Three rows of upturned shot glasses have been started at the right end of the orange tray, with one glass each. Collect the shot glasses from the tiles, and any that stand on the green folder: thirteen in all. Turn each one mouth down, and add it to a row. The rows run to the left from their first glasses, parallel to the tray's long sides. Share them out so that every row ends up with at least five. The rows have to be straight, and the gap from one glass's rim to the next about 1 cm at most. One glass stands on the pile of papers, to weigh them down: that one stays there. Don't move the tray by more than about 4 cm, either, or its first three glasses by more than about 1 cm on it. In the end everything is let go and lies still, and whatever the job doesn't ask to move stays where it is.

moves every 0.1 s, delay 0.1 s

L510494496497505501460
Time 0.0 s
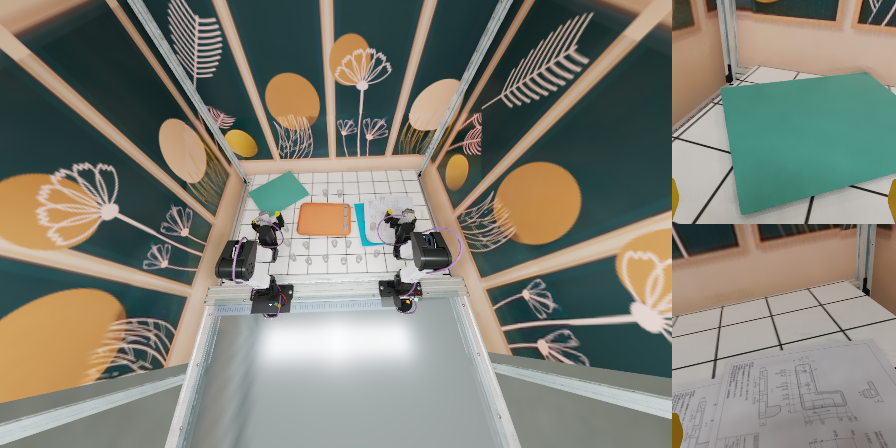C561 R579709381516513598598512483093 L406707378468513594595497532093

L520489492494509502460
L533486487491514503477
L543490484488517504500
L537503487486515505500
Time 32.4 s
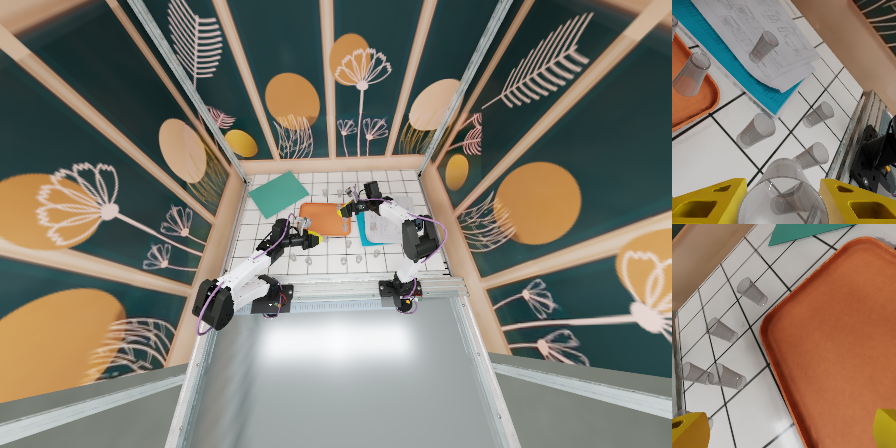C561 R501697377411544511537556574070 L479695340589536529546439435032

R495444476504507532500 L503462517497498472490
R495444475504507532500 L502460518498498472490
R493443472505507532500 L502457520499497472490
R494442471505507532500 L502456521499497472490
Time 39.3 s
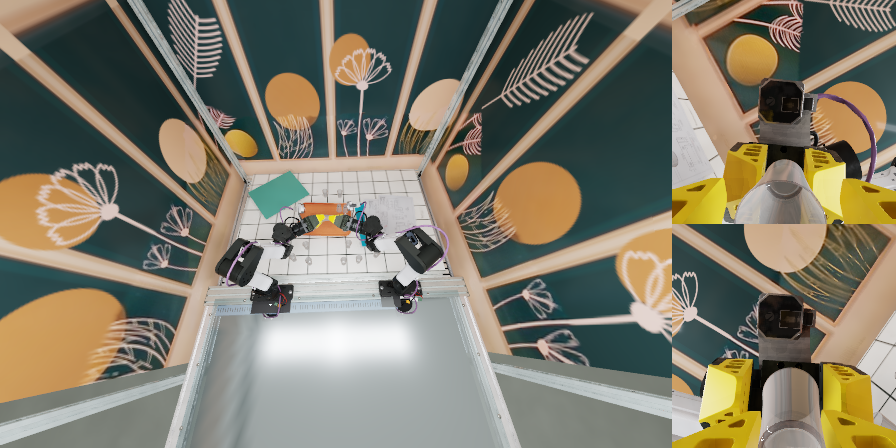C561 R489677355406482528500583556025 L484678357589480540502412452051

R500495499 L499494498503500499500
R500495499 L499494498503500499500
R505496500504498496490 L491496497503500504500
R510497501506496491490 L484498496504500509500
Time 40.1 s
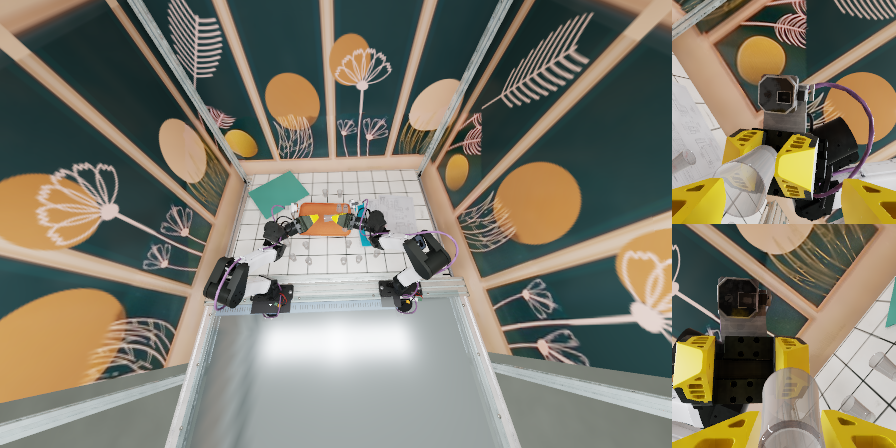C561 R493679356403493523510577563025 L476673353590486541513418444051

R507517507511490474490 L485541480494502529500
R507521507511490473490 L485542479493501529500
R507522507511490473490 L486536477495501528500
R508522507511490473490 L486532476497501527500
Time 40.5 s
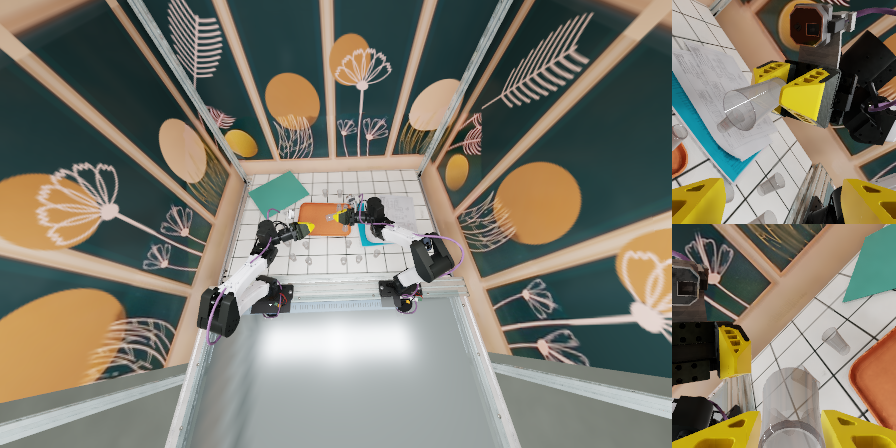C561 R494683360403515517522564573025 L471680346591509541533424444051

R507525506510490473490 L486531475497501527500
R507531506508491472490 L485531476498500528500
R508536507507492472490 L485530476498499528500
R508535508507493471490 L485530475499499528500
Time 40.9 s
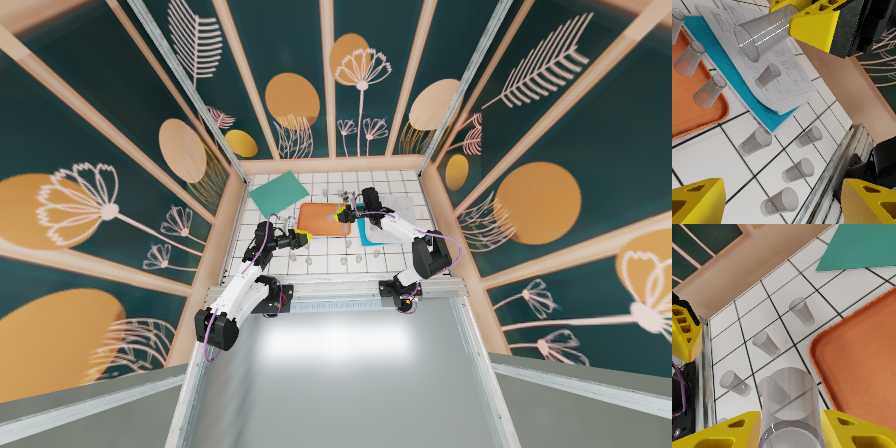C561 R495687363407536511529547583025 L467687338586531541550434443051

R508532508508493471490 L486529475500499528500
R507529507509493471490 L486529476500498528500
R506529505510492471490 L485527478501497528500
R506529505509492471490 L484526481502496527500
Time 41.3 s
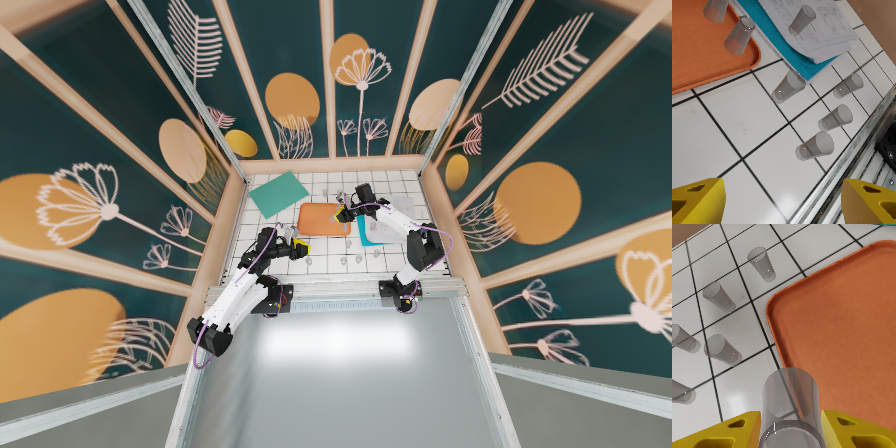C561 R496695367419557511533530590025 L465695329577551539563449441051

R507529506509493471490 L484526484503495527500
R508527506509494472490 L484525488503494526500
R508520504506496479490 L486518495502493520500
R508517504505496481490 L485517501502491518500
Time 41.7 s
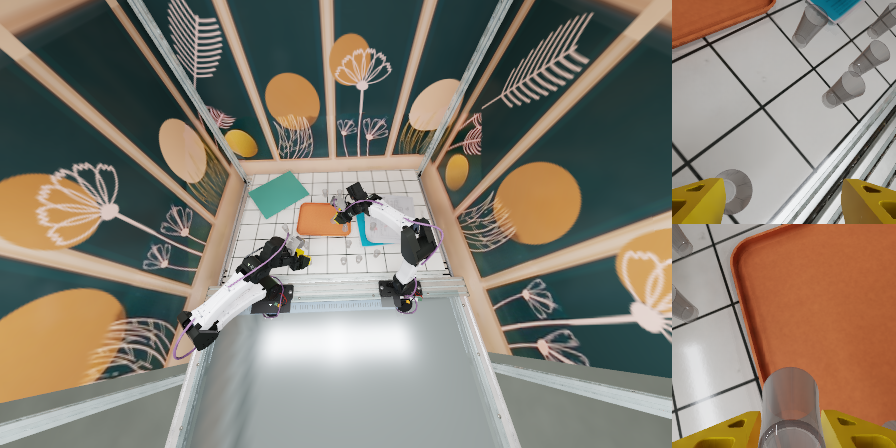C561 R495702368434574512531511594025 L463703320565566537570468436051

R507515505505497483490 L487516503502491516500
R505514505505497484490 L491516501501492515500
R504513503504497486490 L492516501500493513500
R504509503502499489490 L492513504500492510500
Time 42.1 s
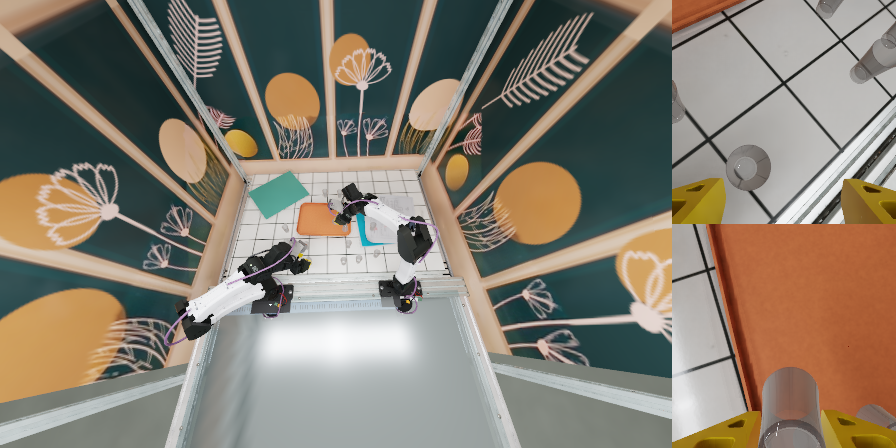C561 R496706369445582515528500596025 L462707318555573540574479436051

R504506503501499491490 L492511506500492509500
R503506503501499491490 L494513505500493509500
R503507502501499491490 L495515504499495510500
R502508501501499491490 L495515504499495510500
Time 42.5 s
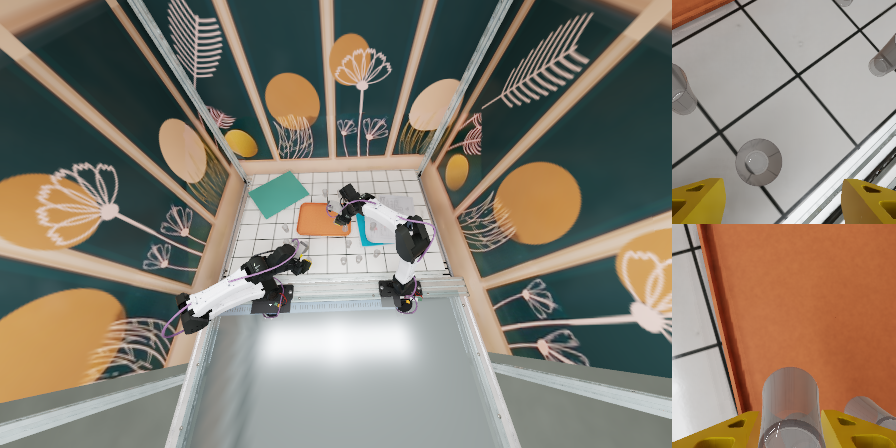C561 R497708370451585517526495597025 L461709319549576543577485438051

R503508501501499491490 L496515505500495509500
R502506501501500492490 L496511504500495507500
R502503501500500494490 L497508504500496505500
R502502501499500496490 L497504505501495503500
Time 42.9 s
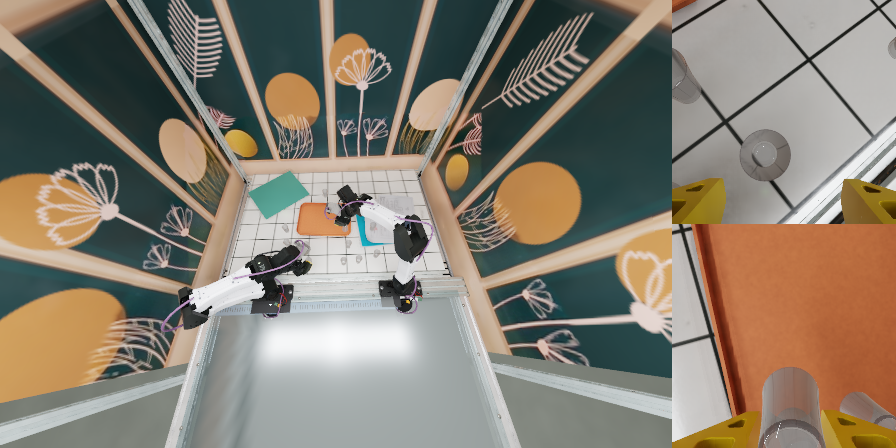C561 R497710370456588519523491597025 L461713319543580542578490438051

R502501502499501497490 L498503505501496503500
R502502502498501497490 L498503504500496502500
R502501501498501497490 L498503504500496502500
R501501501 L499502503500497502500
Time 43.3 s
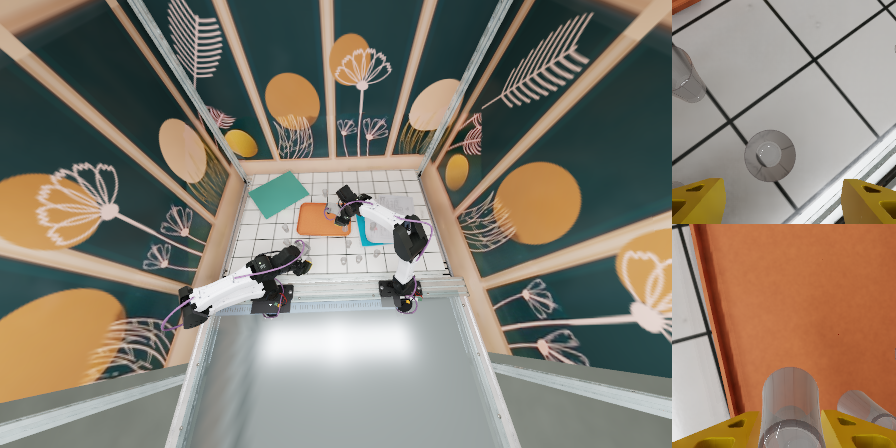C561 R497710370457588519523490597025 L460713319542580543579491440051

R502501499 L499501502
R501501499
L501498501
hold
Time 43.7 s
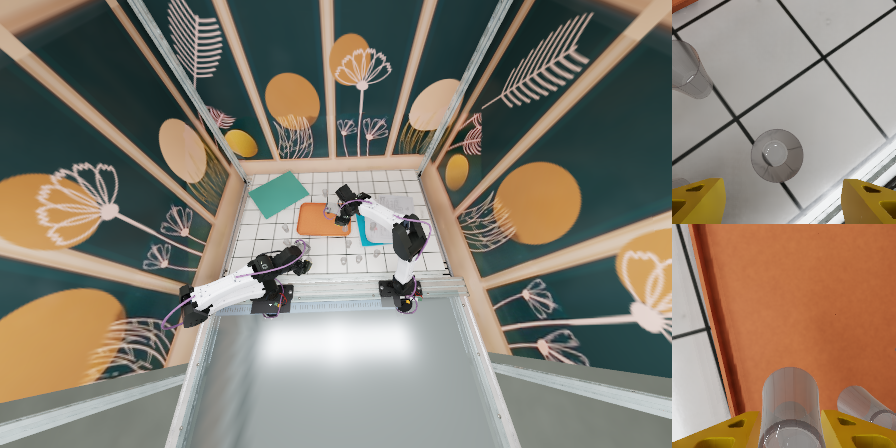C561 R498710370459590518523491597025 L460714320539581544581493441051

L501498500
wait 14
R499513501497500499490 L502510504498499503494
R498524501495500497490 L503520506496499505494
R498528500494500496490 L504524507496499506500
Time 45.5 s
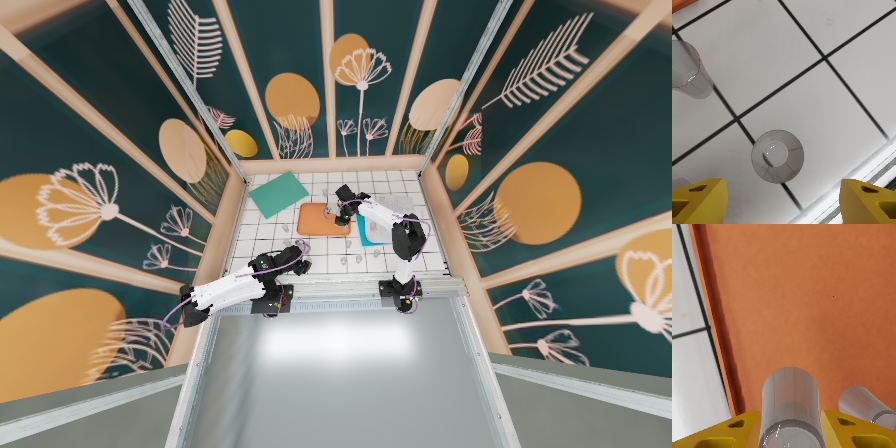C561 R498712370460590517523492597025 L460715320538582543581494442048

R499525500494500497490 L504524507496499506500
R500517502496500498490 L503522506497500505500
R500513503497501499490 L501522505497500505500
R501512502497501499490 L500521504497500504500
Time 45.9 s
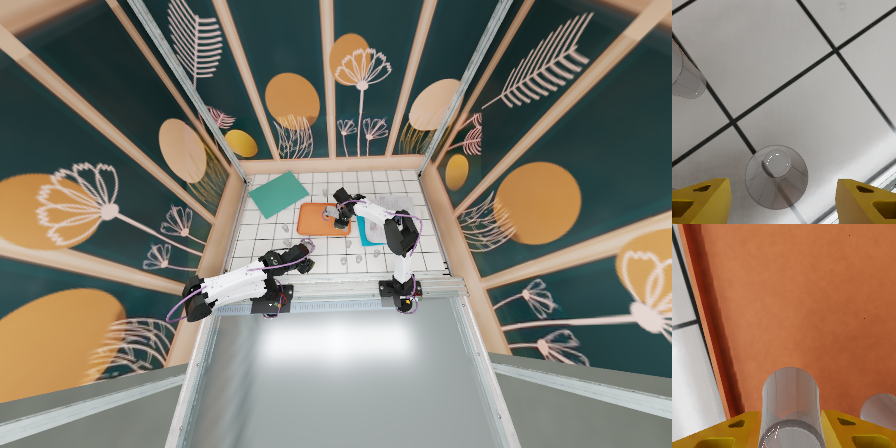C561 R497720370465593511523497597025 L462720322531586541582497443046

R501508501 L498517502498500503500
R502507502 L497515501498500502500
R502506502499501500490 L497516500497500503500
R503508503498501499490 L496518500497500504500
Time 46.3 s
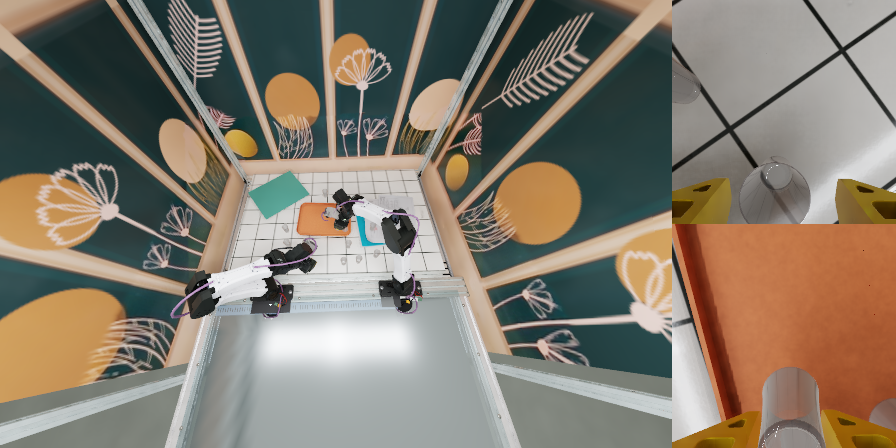C561 R497723370466594509523499597025 L463722323529587540582498443046

R504510503 L495520500496500505500
R504510503498501499490 L495518500497500504500
R504506501 L495516499497500503500
R503504502 L494513498498501502500
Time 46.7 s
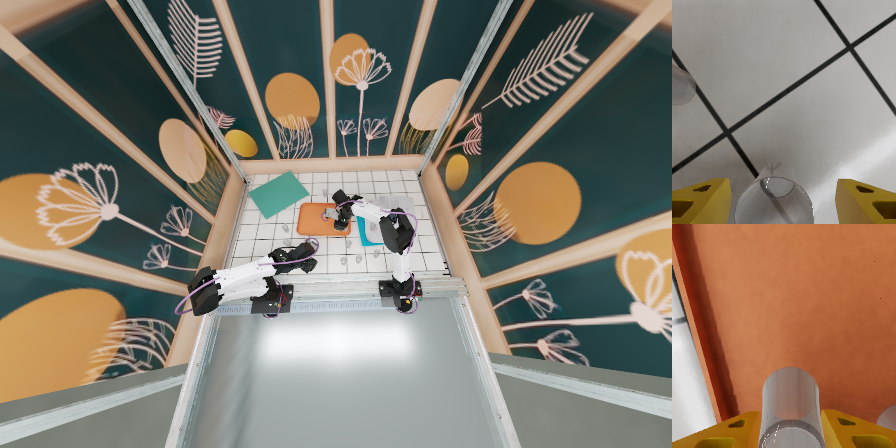C561 R497725370467594508523500597025 L464725324527588538583500444046

R503503502 L493511498498501502500
R503503502 L493512497497501503500
R503503502 L493511497497500502500
R503502502 L493511496497500502500
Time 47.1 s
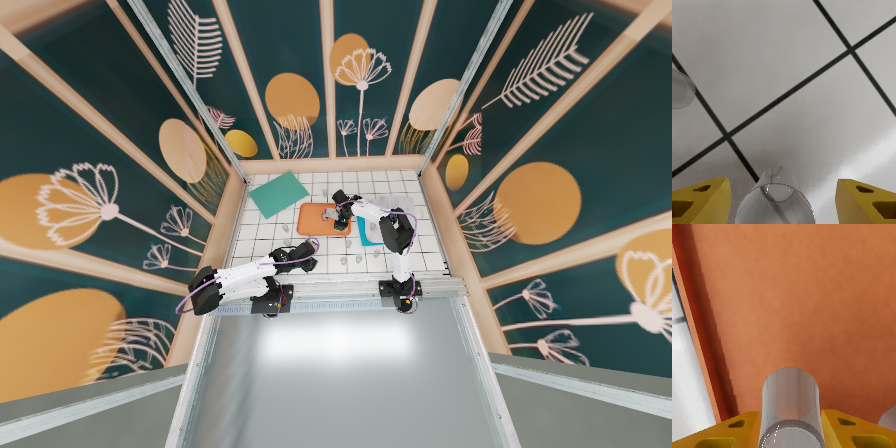C561 R497726370467594507523500597025 L464725324526588538583500444046

R503502502 L494510496498500502500
R503502502 L497506497
R503502501 L499502499
hold
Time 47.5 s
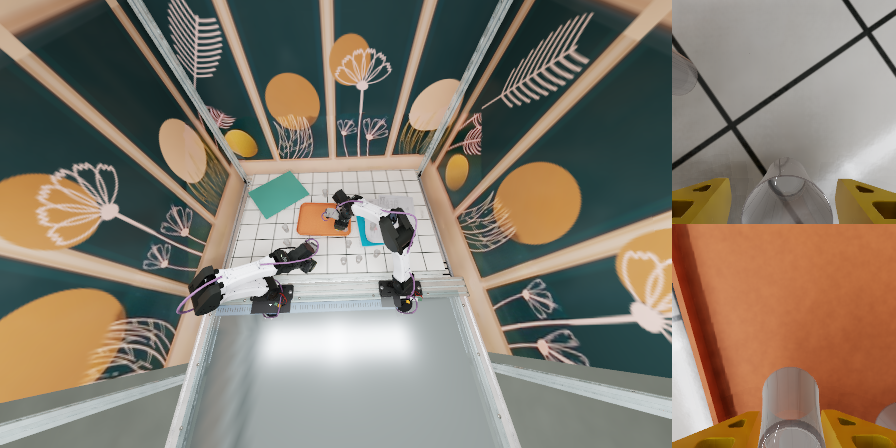C561 R498726371468594508524500597025 L462728324524590537583501444046

hold
R500502499
R500502498
R500502498
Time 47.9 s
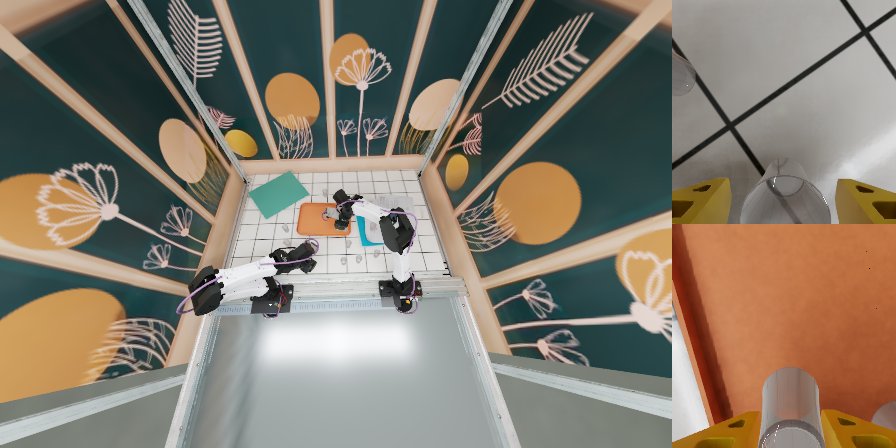C561 R498726371467594508524500597025 L462728324525590537583501444046

R501502498
R501501498
R500501498
hold
hold
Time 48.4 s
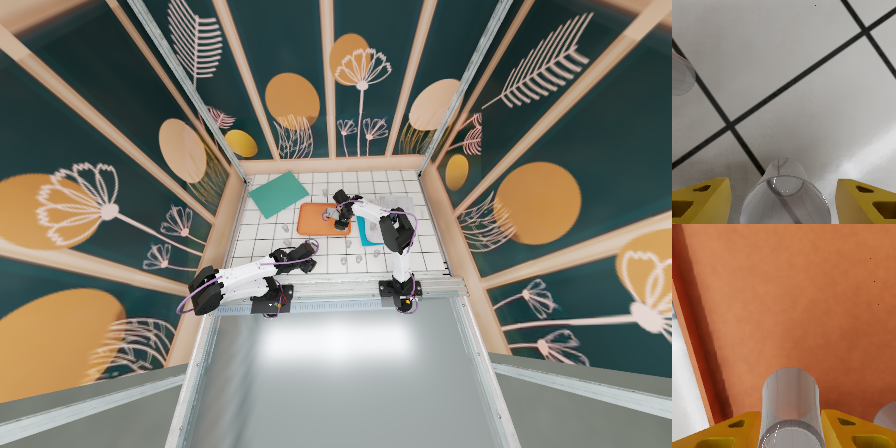C561 R498726371468594508524500597025 L462728324525590537583501444046

R500500499499500500540 L500500500500500500471
R500500499499500500540 L500500500500500500471
R500500499499500500529 L500500500500500500485
L500500500500500500487
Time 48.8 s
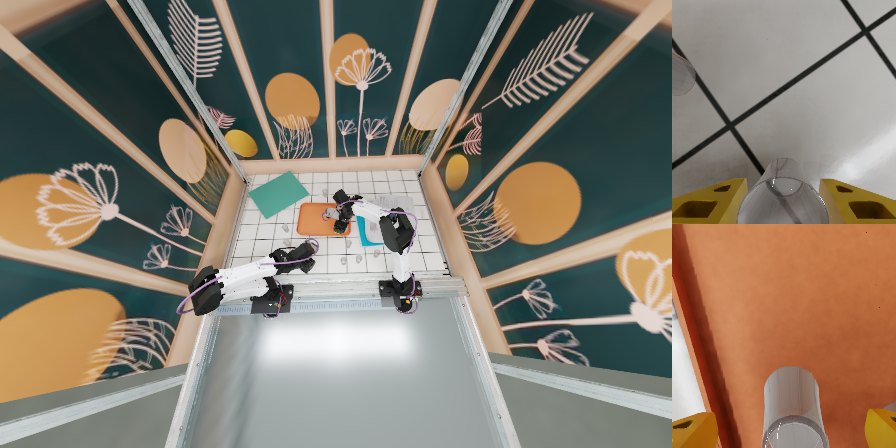C561 R498726371467594508524500597063 L462728324525590537583501444031

L500500500500500500487
L500500500500500500487
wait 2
R500485500503500502500 L500486500502500496490
R500471500506500504500 L500471500505500491490
R499463500503503512500 L501461501505500484490
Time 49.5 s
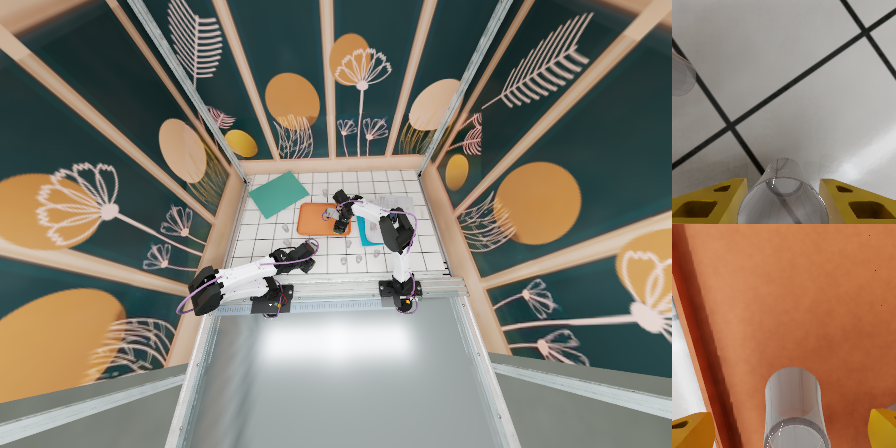C561 R498726371467594507524501597065 L462727324526589538583500444031

R499455499500505519500 L501458501503500480490
R499452498497508525500 L501461502499501479490
R497454499496509527500 L504463501498503479490
R493455497495509529500 L507462502498505478490
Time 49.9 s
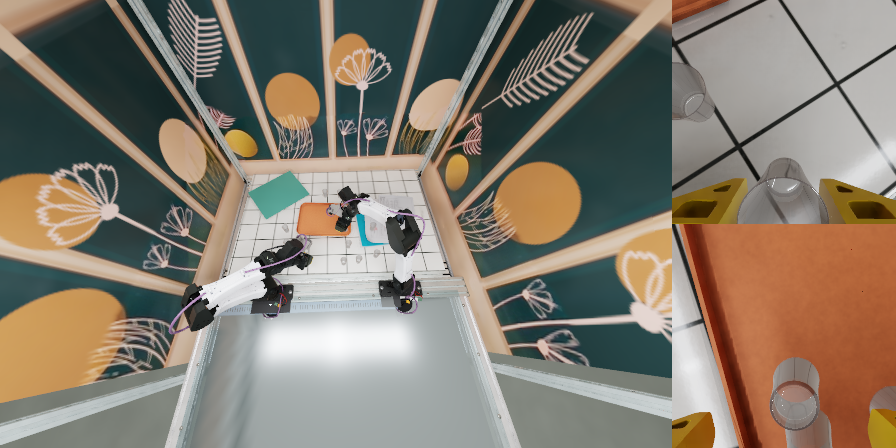C561 R500720370458590506528506596065 L462717326540581543584487447031

R490454496496509530500 L512458503499506476490
R490452496496509531500 L514455506500506474490
R490450496496509532500 L517453508501507473490
R491449496497509532500 L520451512503507471490
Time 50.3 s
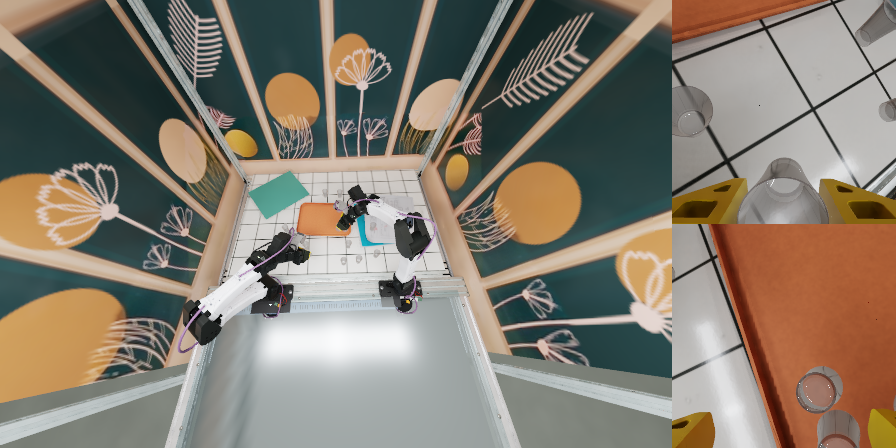C561 R500712368436577504535525590065 L461710329556572541580466451031

R492449496497509532500 L522448515505507470490
R492448495497509532500 L523447517506507469490
R492447495498509532500 L523446518505506469490
R493446495498509532500 L523450519504506469490
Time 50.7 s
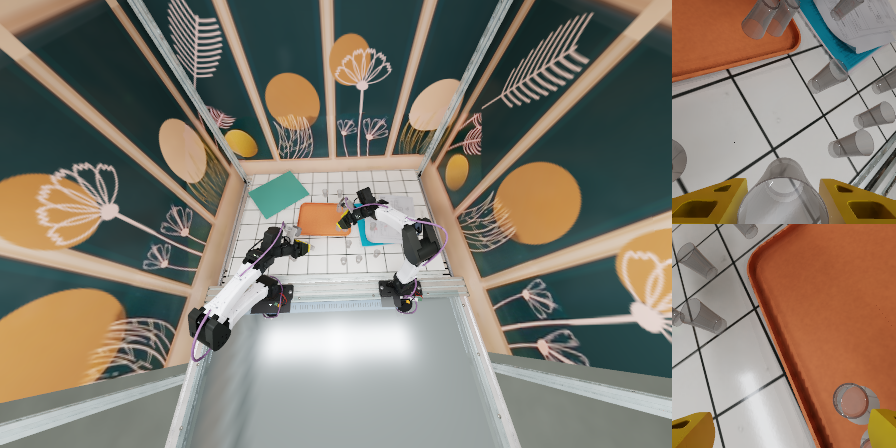C561 R500705366420559506537542583065 L464701334572556541569448451031

R495445495499509532500 L522452519504505469490
R496444495499509532500 L521454520504505469490
R496443494500509532500 L520457519503504469490
R496442493500509532500 L521457520503504470490
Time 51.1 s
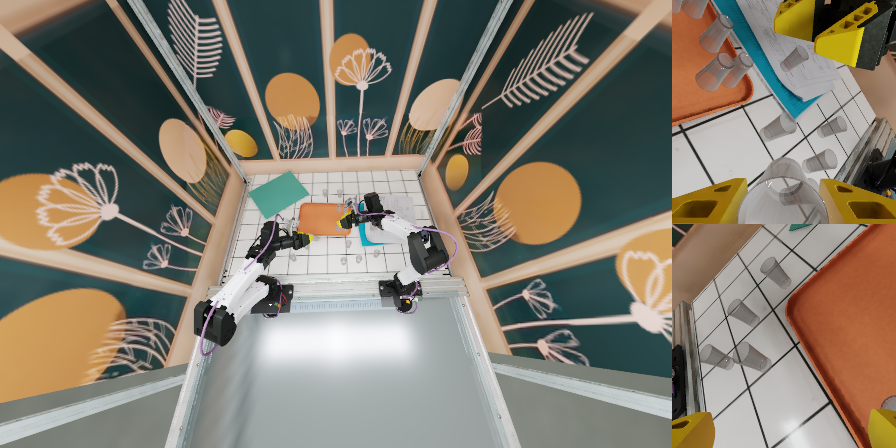C561 R500698363408538511534559573065 L469693342584536541553431451031

R497440492501509532500 L521456520504504470490
R497439490502509533500 L520455521505503469490
R498437488502510533500 L520453520506502469490
R497437487502511533500 L522453518507502469490
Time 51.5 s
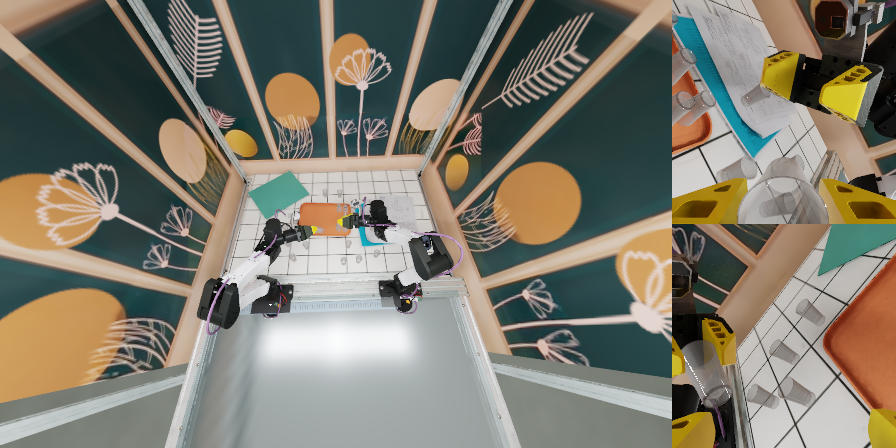C561 R501692360403517519525574562065 L474689350590517541535418456031

R496435486503512534500 L524451515508502468490
R494439489504512532500 L523454510509501470490
R494444492504513531500 L521457506508499472490
R491455498504509523500 L512460502509498478490
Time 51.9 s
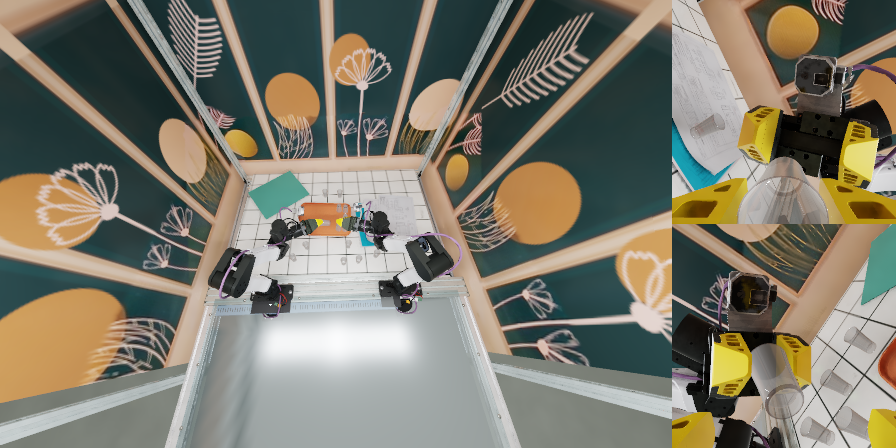C561 R498684355403496526511582556065 L482686356592496539514411457031

R490468501503506516500 L504464500508497484490
R492475503504504511500 L499469501507497489490
R491476503505503509500 L499477500505498492490
R491474503506502509500 L500482500504498494490
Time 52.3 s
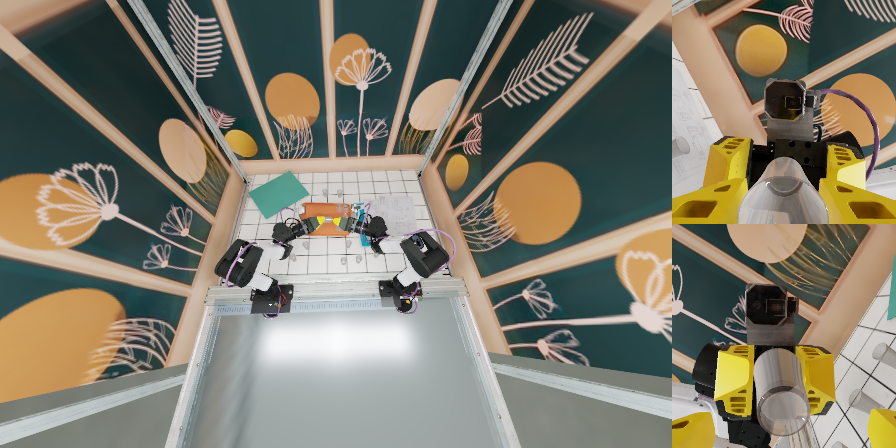C561 R494682354405488528505585553065 L484680356591484539504412453031

R491473503507502508500 L500485501503498495490
R492473502507502508500 L501488501503499496490
R492474502507502508500 L501492500502499498490
R491476502507501508500 L501494501
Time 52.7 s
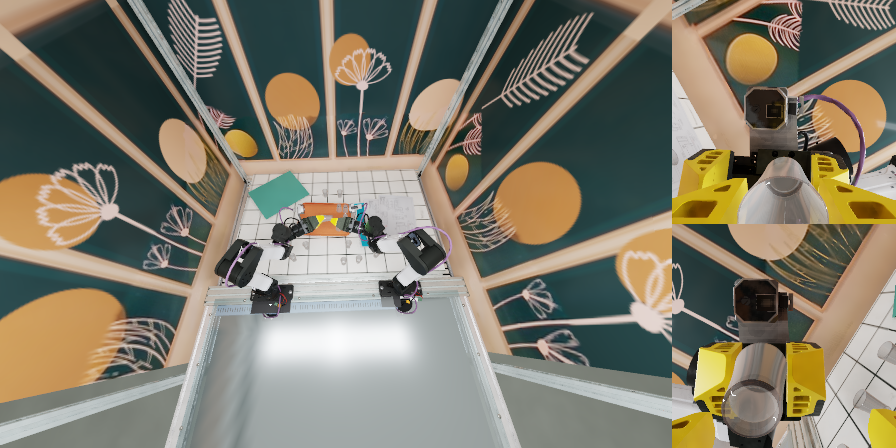C561 R492682354404488527504585552065 L483677356589479540501413451031

R492476502507502507500 L501497501
R495474502507502508500 L501497501
R497473501507503508500 L501498500
R499474502507503507500
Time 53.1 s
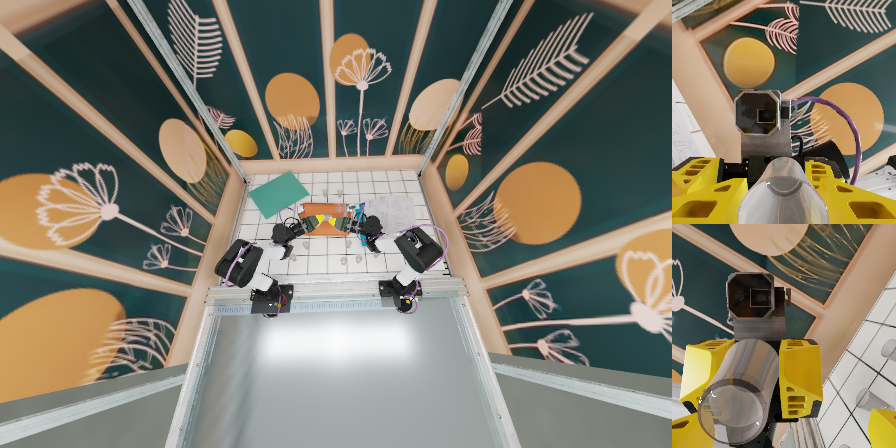C561 R490683354404488525503585552065 L484676356589478540501413450031

R499474502507503507500
R499474502507503507500
R499474502507503507500
R500477501506503507500
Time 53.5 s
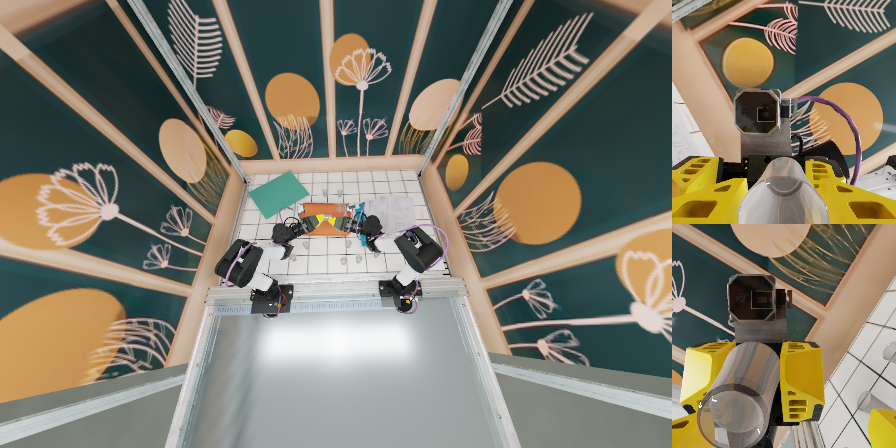C561 R489681355404487525502585553065 L484676356589478540501413450031

R501482500505502505500
R502487499503502504500
R501491499502501502500
R501494499
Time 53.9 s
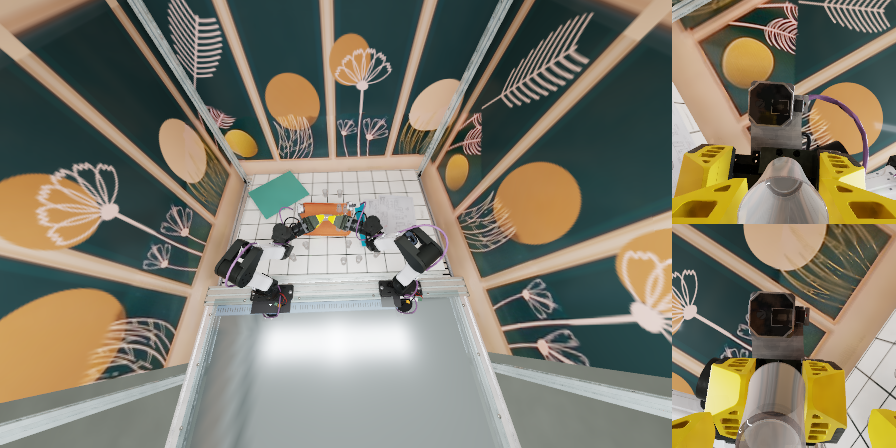C561 R489678355405482527500583556065 L484676356589478540501413450031

R501495498
R501496499
R500498499
hold
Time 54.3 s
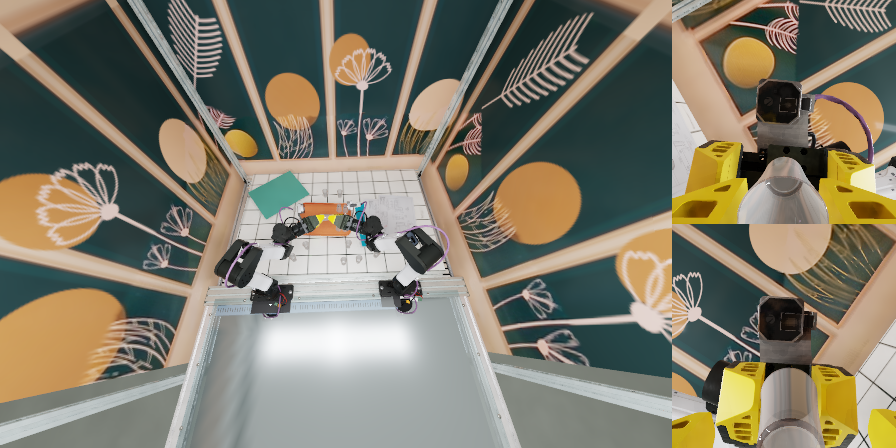C561 R489676355406480527499582557065 L484676356589478540501413450031

R500502500
R500503500
R500503500
R500502500
R500502500
R500502500
R500502500
R500502500
R500502500
R500502500
R500502500500499500460
R500502500500500500460
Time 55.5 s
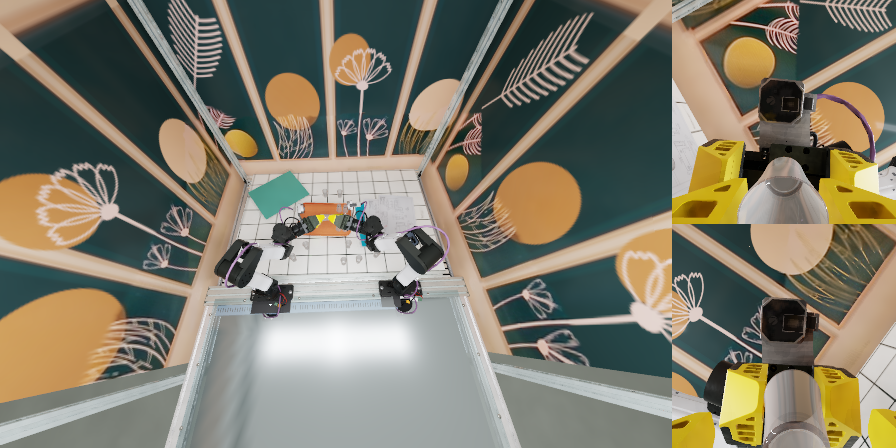C561 R489676355406480527499582558057 L484676356589478540501413450031

R499502500500500500464
R499502499500500500484
R500502500500500500487
R500502500500499500487
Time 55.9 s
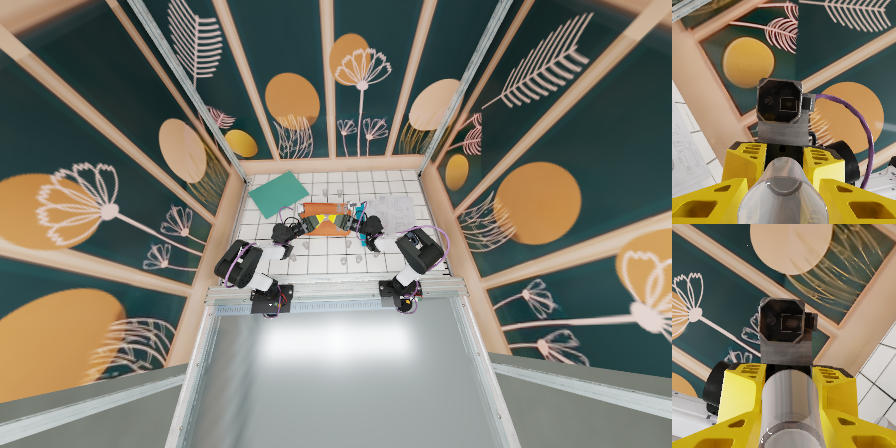C561 R489676355406480527499582557025 L484676356589478540501413450031

R500502500500499500487
hold
hold
hold
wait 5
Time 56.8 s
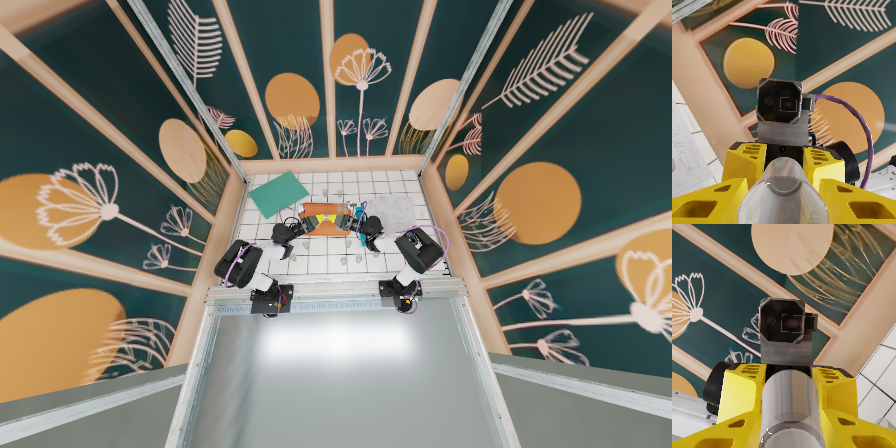C561 R489676355406479527499582558025 L484676356589478540502414450031

hold
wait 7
L500500500499501500521
L500500500500501500521
L500500501500500500516
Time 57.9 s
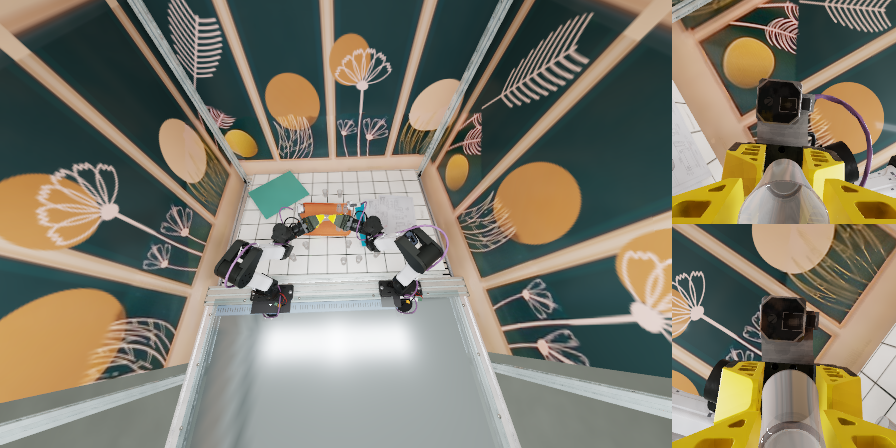C561 R489676354405480525498582558025 L484676356589478540501413450043

R501499503
R501499504500503500490
R501499504500503500490
R508501506502501495490 L493501500501499505500
R515502509505500490490 L487503500501499511500
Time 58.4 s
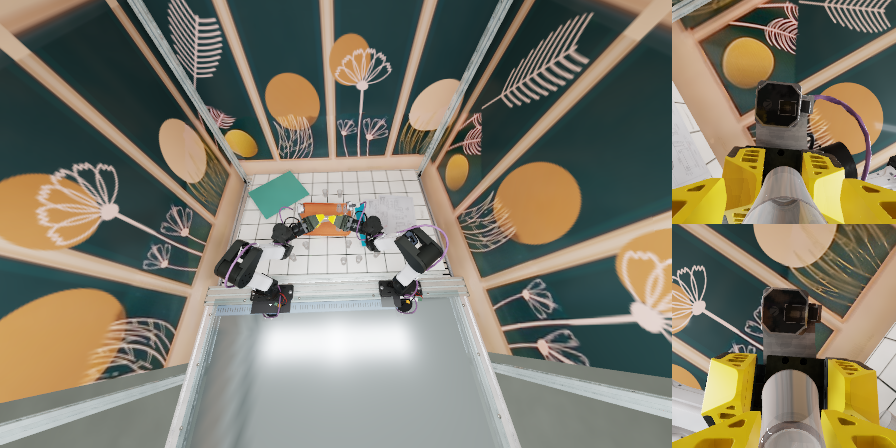C561 R489676354405480524498582557025 L484676356589478540501413451051

R519504516509498483490 L480506497502499518500
R519502520513495479490 L476509494504499522500
R513510524512493475490 L477516491503500526500
R506519522511490473490 L479528490500500528500
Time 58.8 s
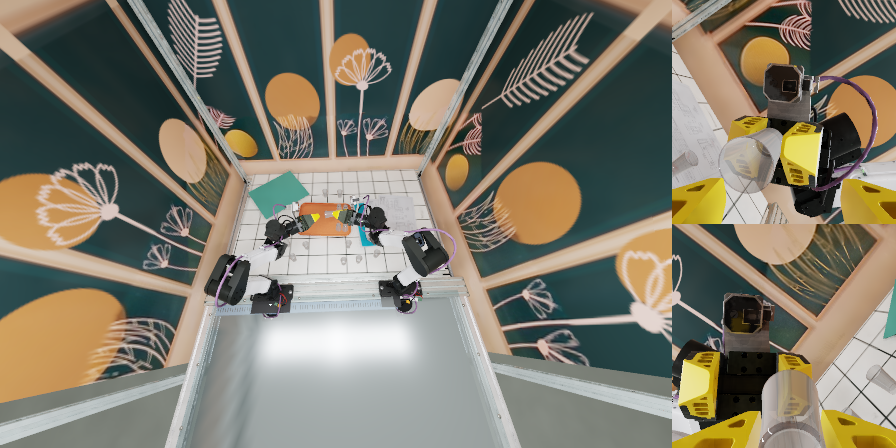C561 R494676362403491524509577564025 L477673356590488542514417447051

R502525519510489472490 L480537488497500530500
R501529519509489471490 L480541486497500530500
R500536521508490470490 L480542484497500530500
R501541521506490470490 L480542483497500530500
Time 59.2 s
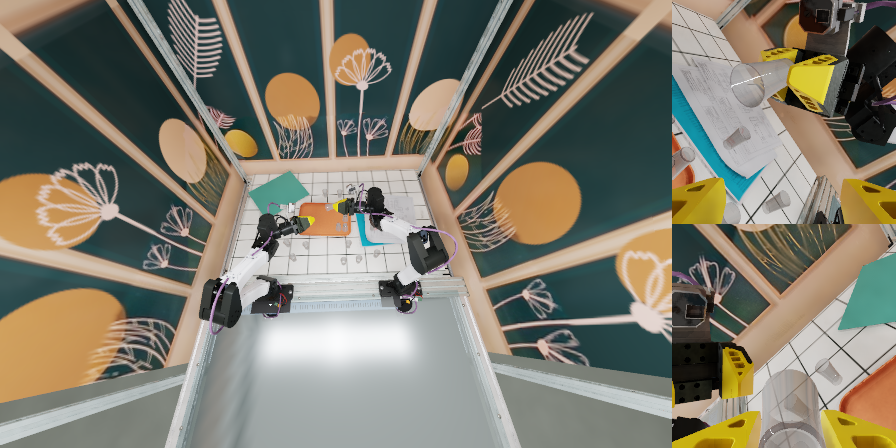C561 R494676371402511518521562576025 L470678354589509545535424445051

R502542519506490470490 L480541482498500529500
R502541517506491470490 L479540483499500529500
R503539517507492470490 L479539483500499530500
R503538517507492469490 L479538484500498530500
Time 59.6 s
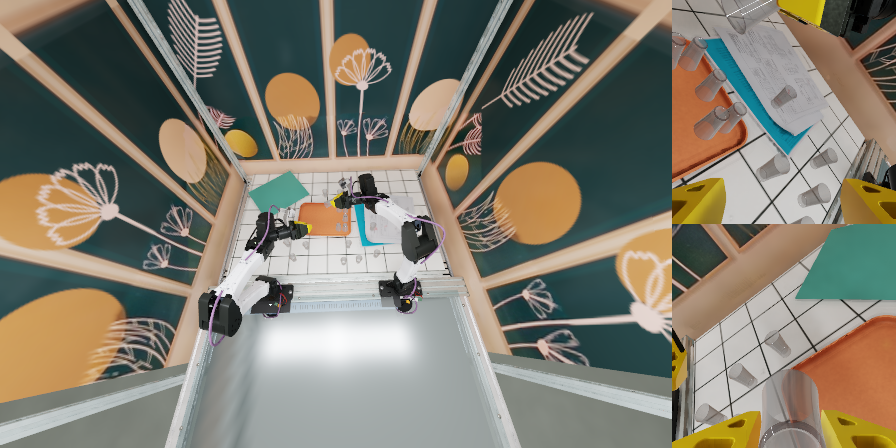C561 R491683381407534513529547583025 L466686349584531544553436445051

R503538517508492469490 L479537484501498530500
R502539516507492469490 L479536484501498530500
R501540512507491469490 L481536484502498530500
R501539511507491469490 L481535485502498530500
